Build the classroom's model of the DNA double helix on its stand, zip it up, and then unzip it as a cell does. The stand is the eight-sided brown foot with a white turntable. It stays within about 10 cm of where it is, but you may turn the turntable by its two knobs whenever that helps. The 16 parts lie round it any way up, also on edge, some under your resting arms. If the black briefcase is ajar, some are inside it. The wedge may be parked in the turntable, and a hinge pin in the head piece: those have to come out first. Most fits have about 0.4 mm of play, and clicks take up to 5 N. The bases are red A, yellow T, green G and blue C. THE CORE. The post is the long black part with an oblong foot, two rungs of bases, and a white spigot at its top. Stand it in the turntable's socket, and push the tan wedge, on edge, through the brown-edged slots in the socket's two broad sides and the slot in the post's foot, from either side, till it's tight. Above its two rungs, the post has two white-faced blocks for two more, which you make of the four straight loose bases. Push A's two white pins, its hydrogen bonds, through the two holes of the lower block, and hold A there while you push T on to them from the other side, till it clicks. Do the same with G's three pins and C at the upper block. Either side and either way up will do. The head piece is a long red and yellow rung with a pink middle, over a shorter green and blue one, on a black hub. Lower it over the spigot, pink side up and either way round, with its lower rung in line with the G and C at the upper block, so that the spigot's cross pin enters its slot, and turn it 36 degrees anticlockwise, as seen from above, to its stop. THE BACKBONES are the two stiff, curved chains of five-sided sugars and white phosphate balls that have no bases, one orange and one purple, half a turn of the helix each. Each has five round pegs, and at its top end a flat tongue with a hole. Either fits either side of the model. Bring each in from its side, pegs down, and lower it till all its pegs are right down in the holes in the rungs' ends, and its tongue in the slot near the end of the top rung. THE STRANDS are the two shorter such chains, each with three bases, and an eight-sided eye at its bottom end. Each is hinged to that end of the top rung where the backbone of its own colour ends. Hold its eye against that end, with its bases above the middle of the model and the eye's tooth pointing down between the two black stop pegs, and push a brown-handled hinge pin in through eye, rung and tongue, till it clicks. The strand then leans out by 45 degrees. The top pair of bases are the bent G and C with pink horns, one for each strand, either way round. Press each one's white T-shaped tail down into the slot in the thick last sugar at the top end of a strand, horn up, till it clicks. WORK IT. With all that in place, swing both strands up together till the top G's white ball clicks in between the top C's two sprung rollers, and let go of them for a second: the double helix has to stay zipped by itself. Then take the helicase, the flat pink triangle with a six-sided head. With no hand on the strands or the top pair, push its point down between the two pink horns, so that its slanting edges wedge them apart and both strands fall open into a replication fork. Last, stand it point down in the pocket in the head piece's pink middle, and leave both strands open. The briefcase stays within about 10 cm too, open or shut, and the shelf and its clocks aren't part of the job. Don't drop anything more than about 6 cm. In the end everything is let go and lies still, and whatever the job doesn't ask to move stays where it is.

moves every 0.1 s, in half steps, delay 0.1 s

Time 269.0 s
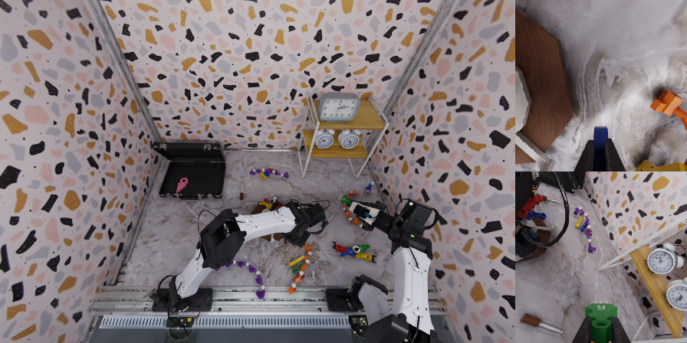C551 R585660349445534576542433561015 L540707335510598515578502437011

L506480503
L504490501
hold
hold
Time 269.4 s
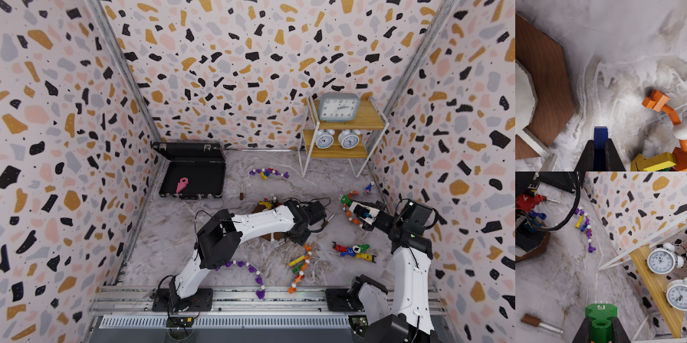C551 R585660349445534576542433561015 L541704335512598516578501437011

hold
R494502501481506521490 L495466495497492495490
R488506502460510541490 L490430488493486491490
R483504506448512551490 L504388513493468463490
R480498509446510553490 L519362539495452437490
